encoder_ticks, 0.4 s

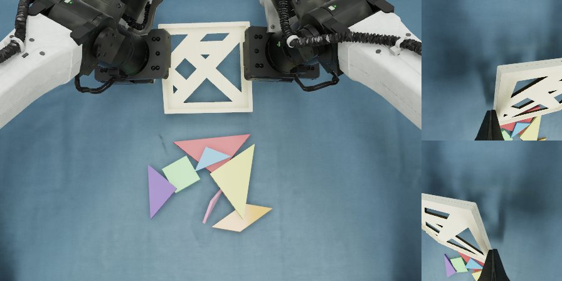R joints 30 106 79 -43 -11 28, 351 -72 92, 20 33 -92, 10 -94 -32, 0. L joints -30 107 78 -42 9 -29, 351 76 83, 21 -30 -93, -8 -95 29, 0. Camera 2 1 853, 30 -1 -96, 0 -100 1
2388,3257,2952,1559,1926,2366,0,1705,3262,2940,1571,2149,1720,0

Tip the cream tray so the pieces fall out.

2348,3416,3152,1410,1825,2352,0,1743,3415,3141,1419,2268,1736,0
